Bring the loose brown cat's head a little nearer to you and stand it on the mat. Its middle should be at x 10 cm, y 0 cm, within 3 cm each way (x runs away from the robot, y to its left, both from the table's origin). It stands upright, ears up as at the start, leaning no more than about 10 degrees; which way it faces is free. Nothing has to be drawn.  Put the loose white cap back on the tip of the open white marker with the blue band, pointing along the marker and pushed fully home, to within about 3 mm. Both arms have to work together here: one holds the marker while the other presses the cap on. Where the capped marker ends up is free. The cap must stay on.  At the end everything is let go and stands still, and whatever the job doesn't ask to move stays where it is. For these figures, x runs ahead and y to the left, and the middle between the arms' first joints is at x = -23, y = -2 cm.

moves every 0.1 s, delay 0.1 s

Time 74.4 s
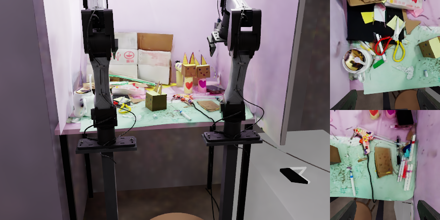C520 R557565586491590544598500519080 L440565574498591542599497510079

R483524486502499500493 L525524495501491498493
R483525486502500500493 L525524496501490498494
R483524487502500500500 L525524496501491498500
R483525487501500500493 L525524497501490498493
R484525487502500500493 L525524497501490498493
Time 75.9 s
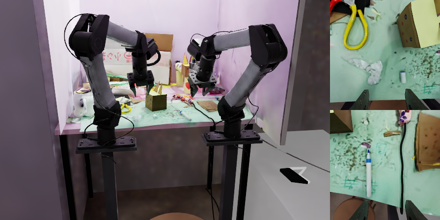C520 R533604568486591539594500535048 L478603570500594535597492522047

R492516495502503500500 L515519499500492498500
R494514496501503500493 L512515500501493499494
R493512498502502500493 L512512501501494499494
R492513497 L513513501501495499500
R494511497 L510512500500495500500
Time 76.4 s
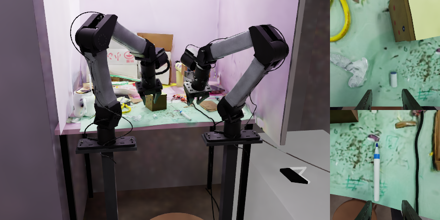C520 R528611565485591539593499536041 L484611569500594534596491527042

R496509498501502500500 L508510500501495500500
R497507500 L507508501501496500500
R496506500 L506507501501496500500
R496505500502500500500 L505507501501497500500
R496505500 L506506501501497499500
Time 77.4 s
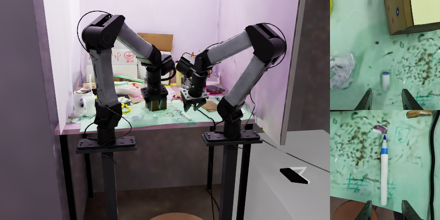C520 R526616563485591539593500536041 L489616568499595533595490530042

R500499503 L500500502
R500499503 L500500502
R500499502 L501500502
R500499503 L501500502
R500499502 L500500502
L500500502
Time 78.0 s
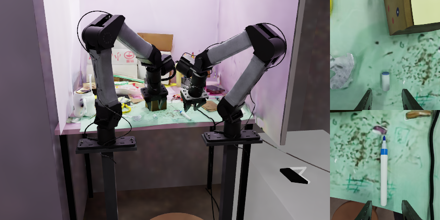C520 R526616563486591540593499536041 L489616568499594533595490530042

L500500502
L500500502
L501500502
hold
hold
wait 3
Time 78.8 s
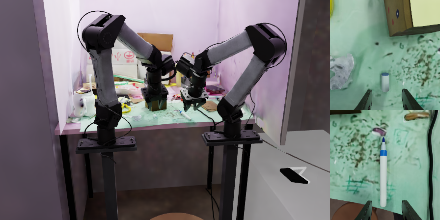C520 R526616563486590541594499535041 L489616568499594534595490531042

hold
hold
R497508502 L500508501501500498493
R496515503 L501514501501500498493
R497519502 L498518498499501499500
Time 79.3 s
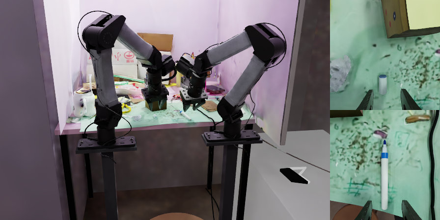C520 R524617565484589542594500535041 L490617569500593536594488531035

R499517500498501498500 L498516498499501499500
R499512500 L499512498
R500510500 L499510498
R501509500 L499509498
R501509500 L499508498
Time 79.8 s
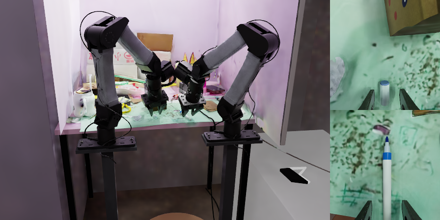C520 R524623565485590541594499535041 L489623569501593537594487531035

R501509499 L499508498
R501509499 L500509499
R501508499 L499509499
R501506499 L498508497
R502505498 L497508495497501500500
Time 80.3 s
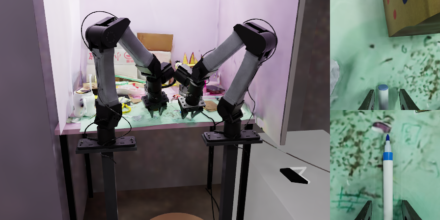C520 R523625565485589542594500534041 L490624570502592538594485531035

R503505498 L497508495496501500500
R503505497 L497509495496501500500
R503505497 L497509494496501500500
R503505497 L498508494496501500500
R503505498 L498509494496501500500
R503505498 L497509494496501500500
R503505497 L497509494496501500500
R504505497 L497509494496501501500
R503505497 L497509494496501500500
R504505497 L497508494496501500500
R504505497 L497509494496501501500
R504504497498500498483 L497507493496501501489
R503504497498500498483 L497505493496501500489
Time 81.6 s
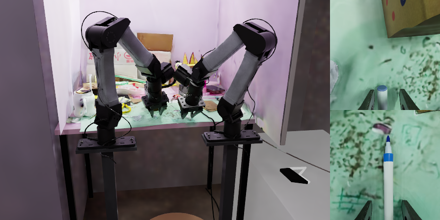C520 R523625565485589542594500534033 L490624570502592539594485531030

R504504497498500498467 L498504493496501500470
R504504497498500498475 L498504494496501500475
R505503498498500498490 L499503495496501500488
R505503498498500498490 L498503495496501500488
R504504497498500498490 L499503495496501500488
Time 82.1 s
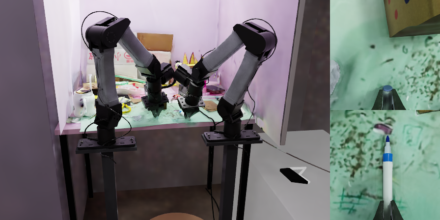C520 R523625565484589542594500534010 L490624570501592538594486531013

R503491497 L499490496497501499490
R503478497498500499490 L498477497497501498490
R491465495497497506490 L497464508500498491490
R475455496497495516490 L500453524506495482490
R462450496495493523490 L500447535510494478490
R460452492493492524490 L499449534510495477490
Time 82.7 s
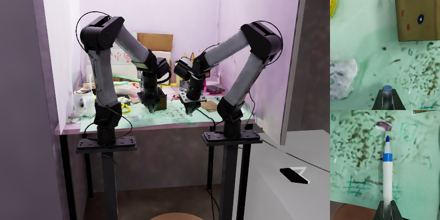C520 R521616562479591537593506537010 L485616572505592538590479538013

R460454488491491524490 L500450534511496477490
R461453486490492525490 L500450534511496477490
R461451486489492525490 L500448533512496477490
R462451485488492525490 L500447533513496477490
R470461491491493520490 L505457520511498482490
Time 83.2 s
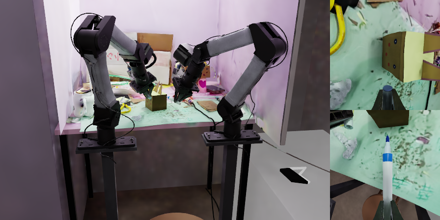C520 R510604558457587525585530542010 L481605583520585549578456545013

R479473496494495514490 L510467508508501487490
R484481501496497509490 L512475500505502491490
R485483505497498508490 L510479498505501493490
R487483506499498507490 L508482498504501494490
R490484505500498507490 L507484498504502495490
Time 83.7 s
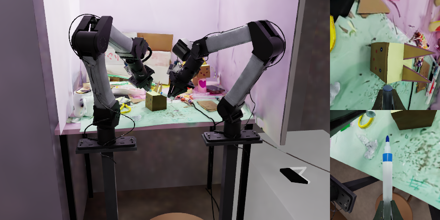C520 R504599557447583517580542543010 L481599586527580554571446544013

R491484504500499506490 L505488499503502496490
R492484504500499505490 L505489499503502496490
R493485504500499505490 L505489499502502497490
R493485504500499505490 L505490498502502497490
R493486503500499505490 L504490498502502497490
